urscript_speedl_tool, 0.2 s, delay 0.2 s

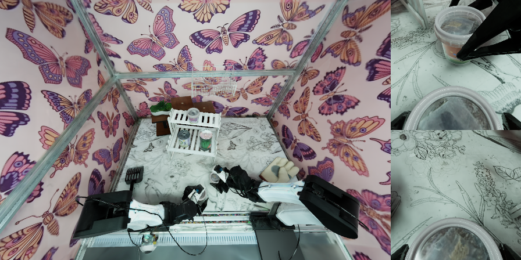R 109 753 257, -68 61 41, 52 0 86, 81. L 22 754 175, 60 52 61, 71 1 -70, 84. Camera 803, -1 77 64, 100 1 0

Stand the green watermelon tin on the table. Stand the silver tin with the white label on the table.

speedl(in_tool([0.079, -0.004, -0.108, 0.01, 0.02, 0.01]), a=5) # right
rq_move(3) # right
speedl(in_tool([0.167, -0.011, -0.133, -0.01, 0.02, -0.01]), a=5) # left
rq_move(0) # left
